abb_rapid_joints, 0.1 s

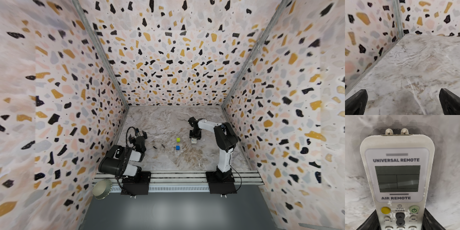R joints 25 114 74 -52 0 36, 312 -159 16, -2 -1 -100, -19 -98 1, 48. L joints -10 83 6 61 -38 -2, 313 351 117, 86 46 -21, 44 -89 -13, 94. Camera -139 49 877, 66 -1 -75, -1 -100 0
T_ROB_R: MoveAbsJ [24.8,114.1,73.6,-51.7,-0.1,35.7], vmax, fine, tool0;
T_ROB_R: g_MoveTo 48.2;
T_ROB_L: MoveAbsJ [-10.4,82.7,5.7,61.1,-37.5,-2.1], vmax, fine, tool0;
T_ROB_L: g_MoveTo 93.6;

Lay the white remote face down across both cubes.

T_ROB_R: g_MoveTo 5.1;
